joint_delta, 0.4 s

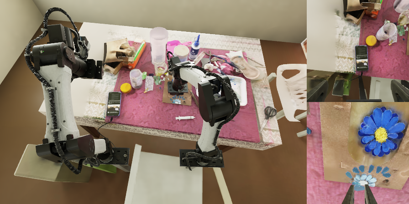R joints 20 108 75 -53 0 16, 334 -111 52, 6 2 -100, 5 -100 -1, 15. L joints 12 77 99 -85 7 10, 272 265 319, 46 -2 -89, -1 -100 2, 94. Camera -125 -1 847, 46 1 -89, 3 -100 0

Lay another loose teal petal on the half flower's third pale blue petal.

R506521488504500500498
